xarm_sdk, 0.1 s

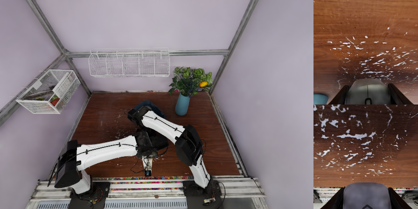R 228 -4 109, -15 -3 -99, 7 -100 2, 61. L 168 -8 110, 24 3 -97, -5 100 1, 59. Camera -46 -59 798, 63 0 -78, -1 -100 0
right.set_servo_cartesian([228.1, -4.0, 108.5, 178.6, 8.6, 3.5])
right.set_gripper_position(591)
left.set_servo_cartesian([168.1, -8.2, 110.1, 179.2, 13.9, -177.1])
left.set_gripper_position(571)

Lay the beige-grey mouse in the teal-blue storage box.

right.set_servo_cartesian([228.1, -3.9, 111.5, 179.1, 8.5, 4.2])
right.set_gripper_position(345)
left.set_servo_cartesian([168.7, -9.1, 109.8, 179.2, 13.9, -177.1])
left.set_gripper_position(747)
